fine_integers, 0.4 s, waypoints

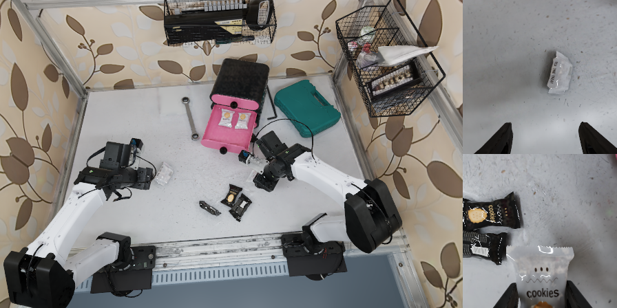R 207 -157 85, 18 27 -95, 83 -56 0, 40. L 237 241 128, 46 -13 -88, -27 -96 0, 63. Camera -193 -37 969, 50 -3 -87, -8 -100 -1
20747,-15746,8519,-26121,-13842,-4366,3981,23694,24068,12835,29526,-4068,7533,6300

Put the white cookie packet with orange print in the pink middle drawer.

27738,-11528,16035,-29195,-7674,-4920,3584,23665,24075,12824,29528,-4070,7526,6370
